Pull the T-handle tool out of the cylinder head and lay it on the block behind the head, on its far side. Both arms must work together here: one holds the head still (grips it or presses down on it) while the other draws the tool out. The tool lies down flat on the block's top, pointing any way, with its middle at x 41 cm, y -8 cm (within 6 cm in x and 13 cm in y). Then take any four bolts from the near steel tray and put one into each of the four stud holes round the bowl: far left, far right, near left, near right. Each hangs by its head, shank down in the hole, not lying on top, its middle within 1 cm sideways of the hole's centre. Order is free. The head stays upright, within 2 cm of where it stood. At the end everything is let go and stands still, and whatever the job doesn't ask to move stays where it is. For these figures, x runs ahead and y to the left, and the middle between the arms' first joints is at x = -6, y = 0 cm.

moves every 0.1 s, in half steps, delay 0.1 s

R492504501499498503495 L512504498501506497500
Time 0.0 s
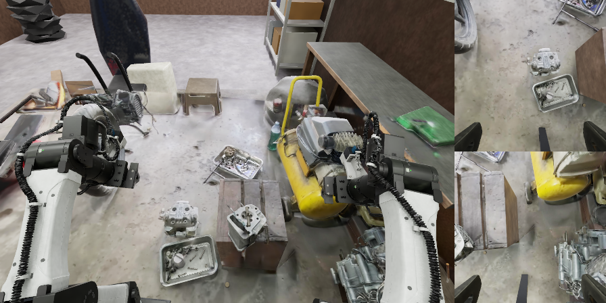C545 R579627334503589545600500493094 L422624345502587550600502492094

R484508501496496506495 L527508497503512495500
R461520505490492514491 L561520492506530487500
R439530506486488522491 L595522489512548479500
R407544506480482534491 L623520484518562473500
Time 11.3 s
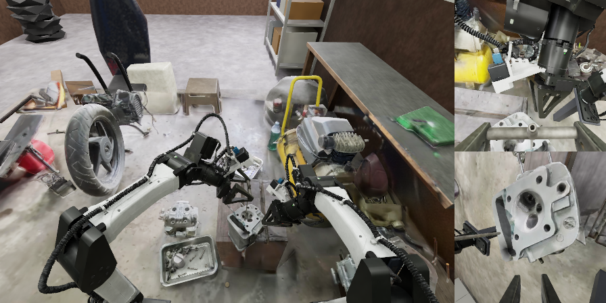C545 R531661326438579503577560522019 L519632342590544491501477403076

R444468472573486511500 L525502624513500487500
R413474500566488509500 L530504646516500484500
R398470522563492512500 L535510655518500479500
R398464536566500514500 L536518650521500474500
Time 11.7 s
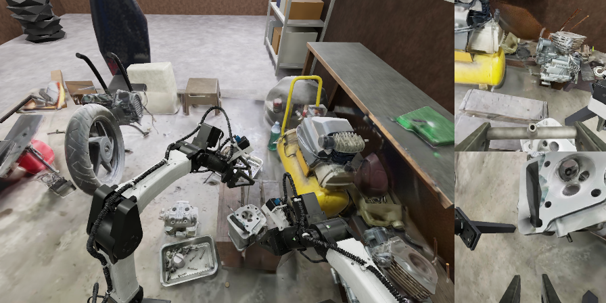C545 R524663313437575518573550548019 L522637362591541494504477403076

R408456546572504518500 L531516612523500473500
R410446547577504522500 L529508579523500473500
R415436550580504526500 L525498555522500471500
R417428549583502527500 L526496550522500471500
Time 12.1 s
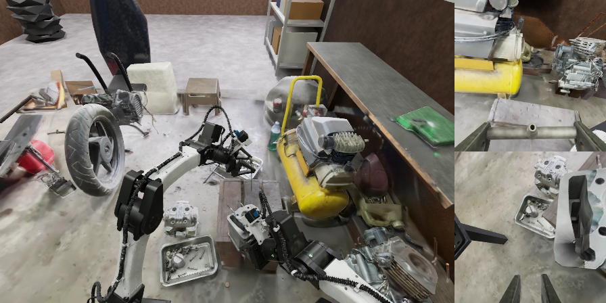C545 R511669311436570531569534564019 L525645380594533498504483401076

R419422548581502527500 L521512544519498475500
R421420546579500528500 L517528539513496477500
R422428543575500528500 L515532531512496479500
R425434540568498526500 L516526528514494478500
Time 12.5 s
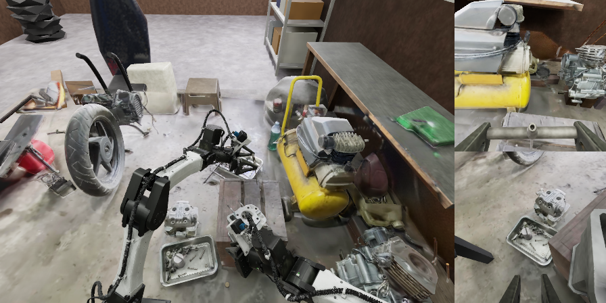C545 R500671312432557547564515575019 L528648386597523501503490401076

R429440539556500528500 L516520528516494478500
R429442539543500528500 L513520527516494478500
R438440536533502529500 L521534525514494478500
R448438528527502529500 L526548521511496482500
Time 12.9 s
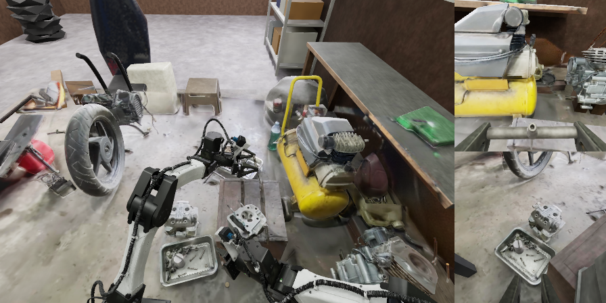C545 R493676315431548554563501578019 L529654390599514504504495400076

R461432522522500528500 L526542514508496487500
R470432518519500525500 L523530507506496492500
R475436515516498522500 L518504502506496494500
R479442511515498518500 L515492499506496494500
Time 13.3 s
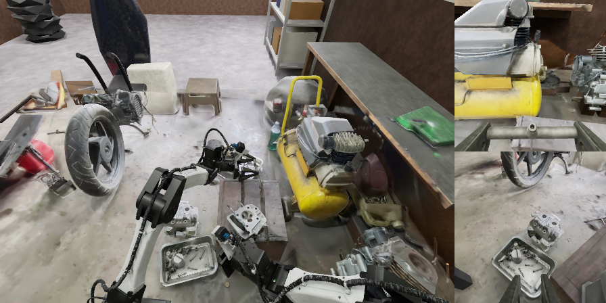C545 R489675317430542558564500577019 L531662392599510505505496400076

R480448511512498517500 L513494500505496496500
R480450511511498515500 L513498500
R482454508509498514500 L513500500
R485462507508498512500 L513500500
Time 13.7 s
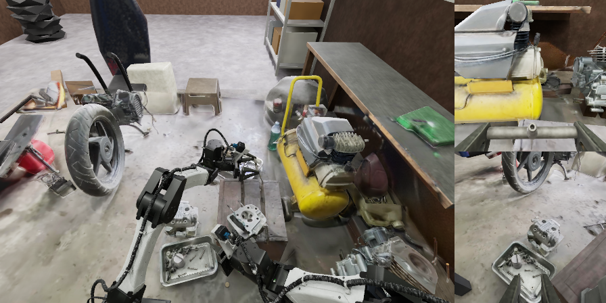C545 R489672317429539559563500577019 L531661392600509504505499400076

R487468506505498509500 L511502501
R489472504504498507500 L505504503
R492480503 L501506504
R496490501 L497508505
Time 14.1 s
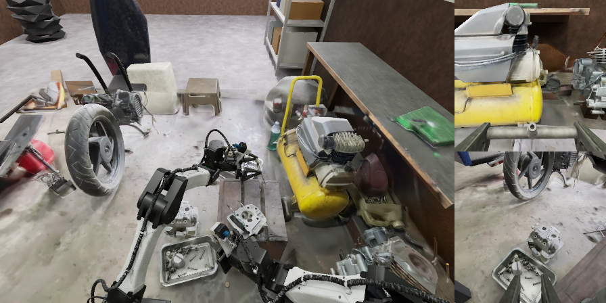C545 R487669318427534560563500577019 L533660392600507505505500400076

L499508503
L498506501
hold
hold
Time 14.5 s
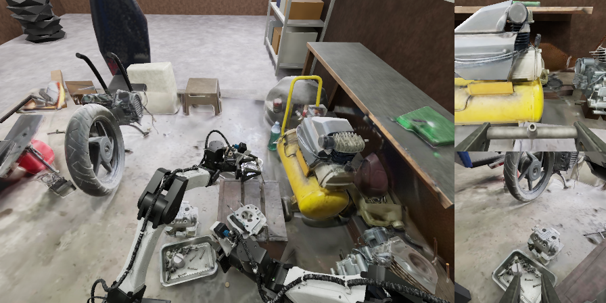C545 R487668318427534560563500577019 L533661392600508506506499400076

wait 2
L501508502
L503518501
L492532501498500507500
R499504498 L480538498498500513500
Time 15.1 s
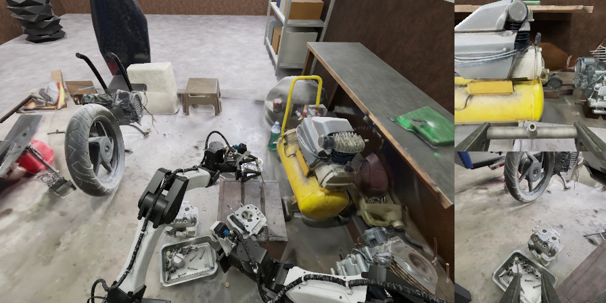C545 R487668318427533560563500578019 L533663392599508506506499400076

R501504497 L467540496498500520500
L456546496498500526500
L446556495494500532500
R502504499 L437566494489498537500
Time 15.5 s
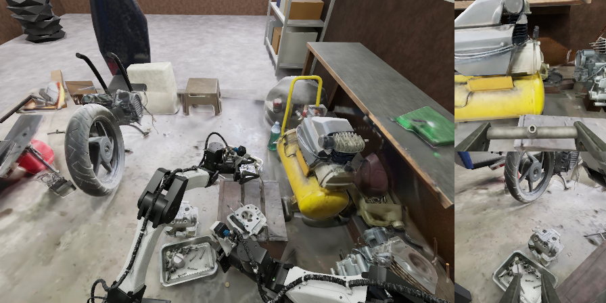C545 R487668318427533559563500578019 L531666392599512505505503400076

R502504499 L437576490488498540500
R502504499 L442582484485498543500
R502504499 L449578479487500542500
R502504499 L451568481491502541500
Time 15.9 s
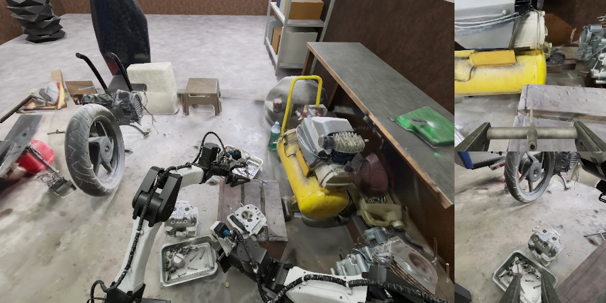C545 R487668318427533559563500578019 L523676393596528507507501400076

L454562484493502541500
L458560487495502542500
L463564489494502540500
L465574491494502540500
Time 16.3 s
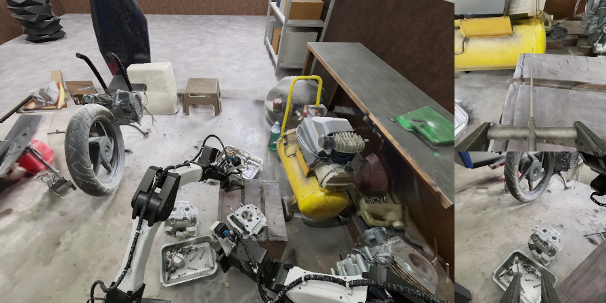C545 R487668318427533559563500578019 L518686391589545506507501400076

L471576491491502537500
L475572489490502533500
L482550489491502524500
L486528490493502517500
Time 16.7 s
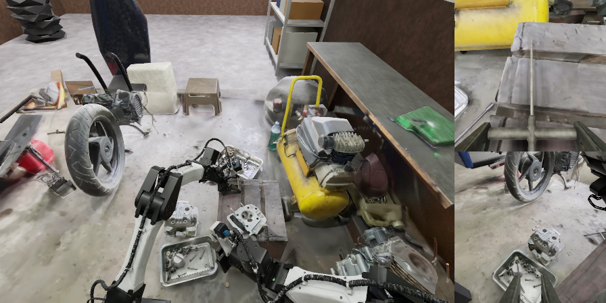C545 R487668318427533559563500578019 L515695391582557506507500400076

L490512491495502510514
L493504492496502508514
L492506490494502506509
L494506487494504506500
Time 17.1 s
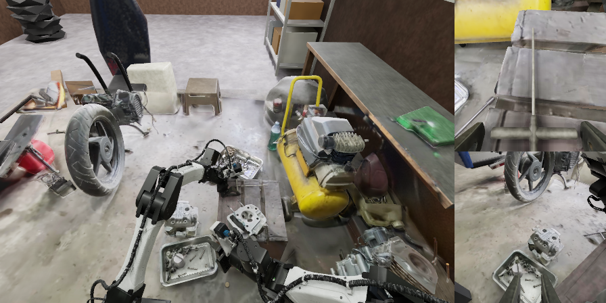C545 R487668318427533559563500578019 L514697392580560507507501400089

L494504489496502506500
L497504491495502504500
L497504492
L498504494
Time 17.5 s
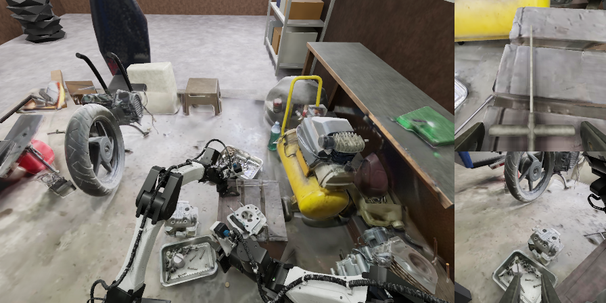C545 R487668318427533559563500578019 L513697391578562505507500400089

L501504496
L501504496
L499502496
L501502496
L501502496
L499502496
L499502496
L501504496
L501502496
L499504496
L499502496
L488490496
L477478495
L451452491
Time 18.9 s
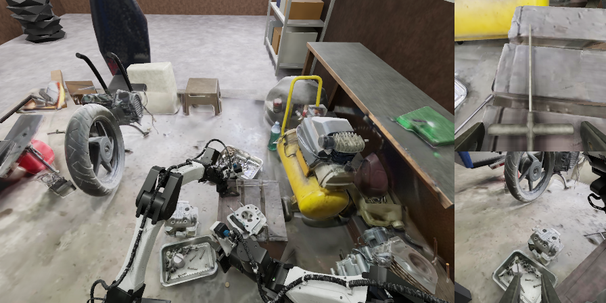C545 R487668318427533559563500578019 L513697391578562505506500400089

L428426488496498501500
L391418482492484507495
L369412481494472513495
L359412478498462518491
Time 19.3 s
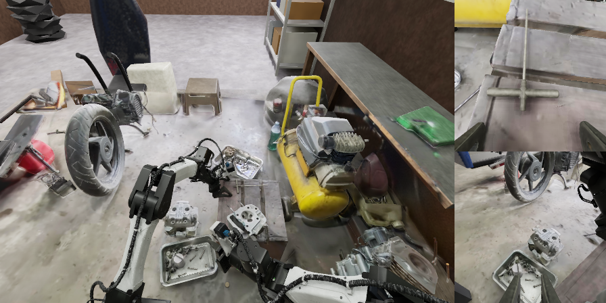C545 R487668318427533559563500578019 L502695387575566502511491401086

L359416482499458522491
L379452473498452526491
L395490466494448527491
L425540447491446530491
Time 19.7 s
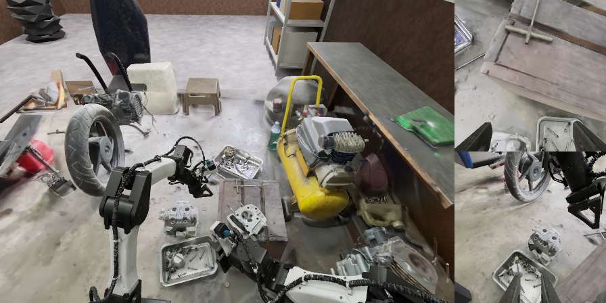C545 R487668318427533559563500578019 L480690380565575510532485406073

L447568450496442531491
L461578458502442531491
L471576470508440531491
L473572484515438531491
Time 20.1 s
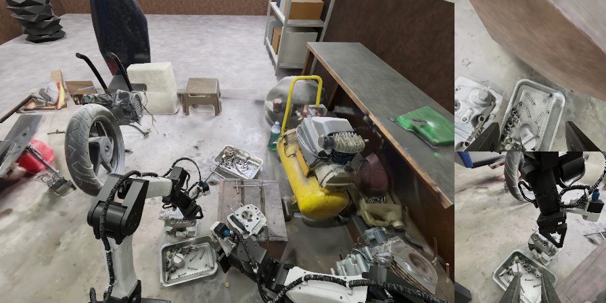C545 R487668318427534559563500578019 L470709361546589507557477421059

L473574488517436530491
L473578490517434530491
L474590486513434532491
L480600490511440526491
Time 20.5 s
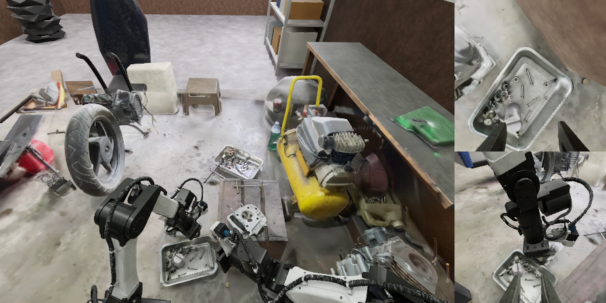C545 R487668318427534559563500578019 L466725348525596510578487439046

L486600496512446523491
L502584525519460513491
L518574547523472505491
L524546559527482497491
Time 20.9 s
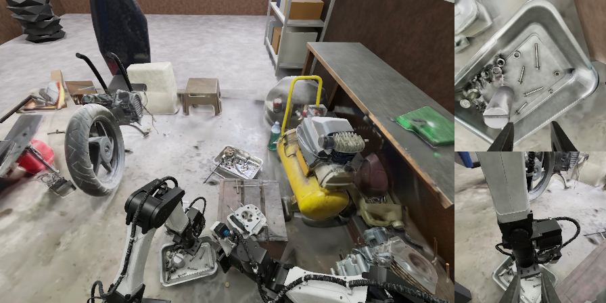C545 R487668318427534559563500578019 L462745338508599506590496456033

L530524570528488495491
L527498569528492495492
L523490562526494495500
L515486552522494497500
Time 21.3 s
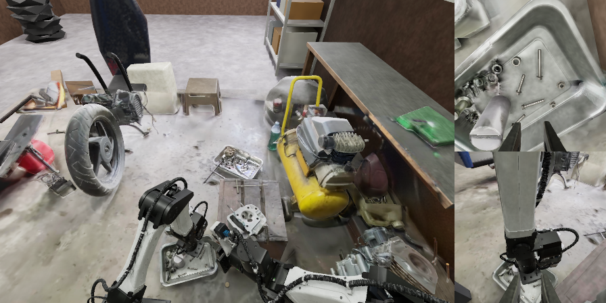C545 R487668318427534559563500578019 L464751340507599510592497460021

L513488544520496495500
L512488542518496496500
L512488540518496496500
L510490535514496497500
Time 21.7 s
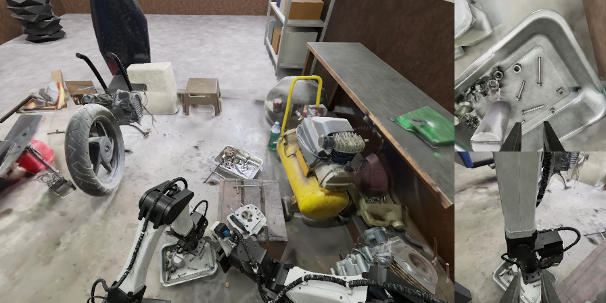C545 R487668318427534559563500578019 L465751342508599513592498461020

L508490529512498498500
L505492520508498499500
L504494511
L502494506
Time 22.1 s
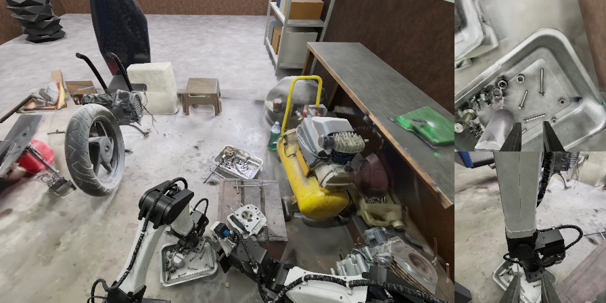C545 R487668318427534559563500578019 L465750345508598518592499462020

L503496503
L503496503
L503496503
L503496501
L503496501
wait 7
L509524495
L518554490500502500500
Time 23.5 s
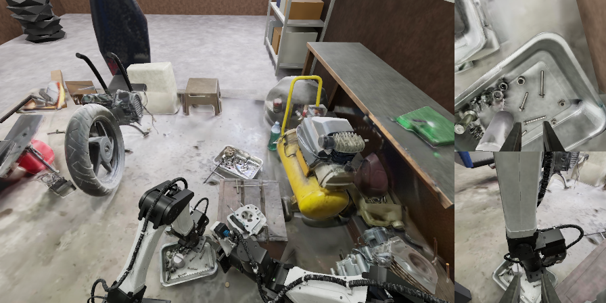C545 R487668318427534559563500578019 L466750346508598519593500462020

L520580485
L515598476
L501576477
L498566488
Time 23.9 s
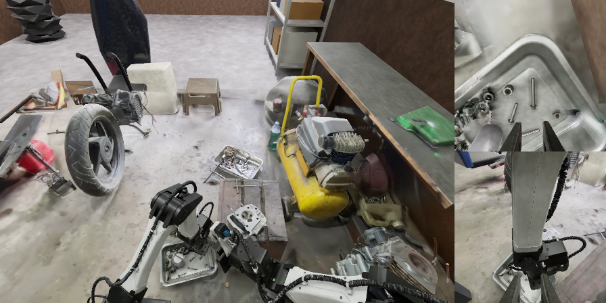C545 R487668318427534559563500578019 L470759345509598519592499460020

L497558499
L495564497
L489556487
L485550482
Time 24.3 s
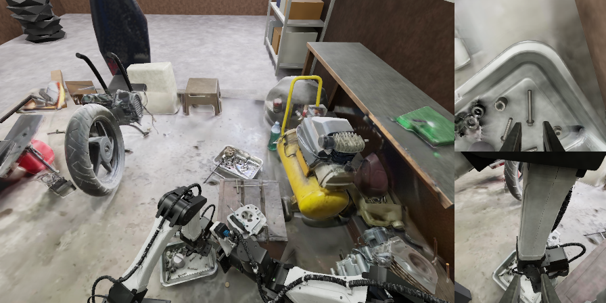C545 R487668318427534559563500578019 L472765347510597520592499461020

L486548484
L487548486
L486546484
L485546480495502504500
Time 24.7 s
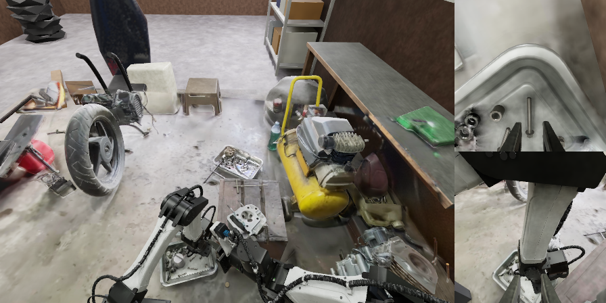C545 R487668318427534559563500578019 L473768348510597521592499461020

L485544480495502504500
L483546480495500504500
L482540479495500504500
L482536477495500504500
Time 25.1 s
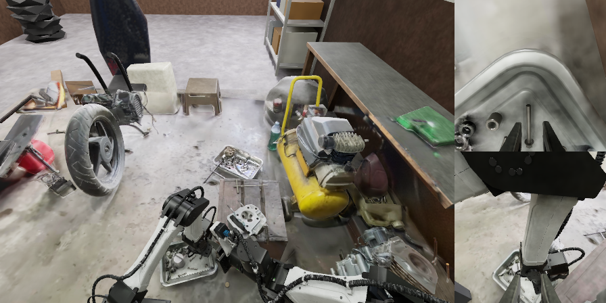C545 R487668318427534559563500578019 L473771349510597521592499461020

L481530475495502504500
L481530475495500504500
L481530475495500504500
L481530475495500504500
L482524477495502504500
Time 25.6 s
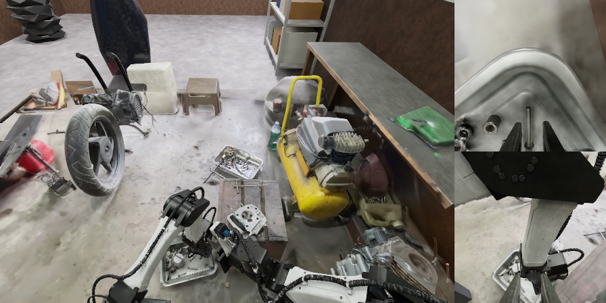C545 R487668318427534559563500578019 L473773348510597520592499461020

L489514487
L497504497
hold
L496502495
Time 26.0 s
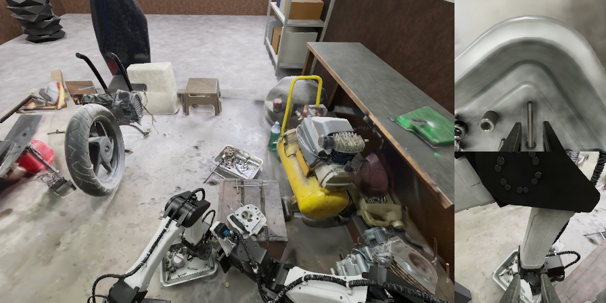C545 R487668318427534559563500578019 L472775346509598519592499461020

L496502495
L496502495
L496502495
L496500495
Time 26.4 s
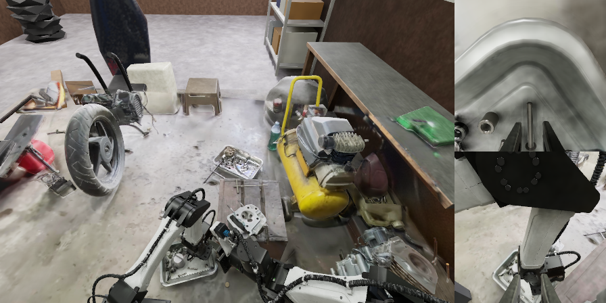C545 R487668318427534559563500578019 L472775346509598519592499460020

L496500495
L496500495
L496500495
L497500497
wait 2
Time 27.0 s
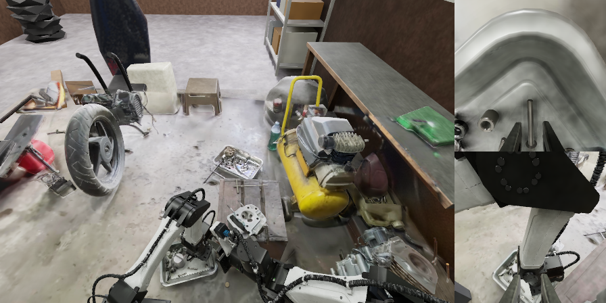C545 R487668318427534559563500578019 L471775346509598519592500460020

hold
L498504501
L499510503
L499512503
L502514506
L506508513
L508502518
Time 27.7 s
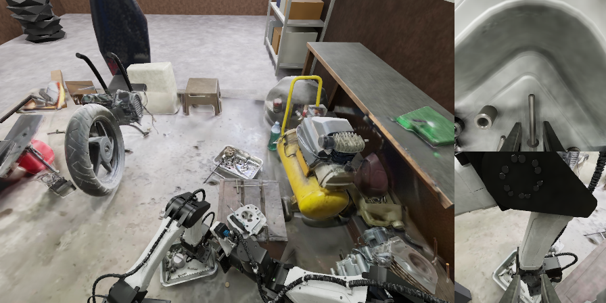C545 R487668318427534559563500578019 L470777344508598517592500460020

L508500518503498497495
L508500518503498497495
L508500516504498499492
L507502515502500499493
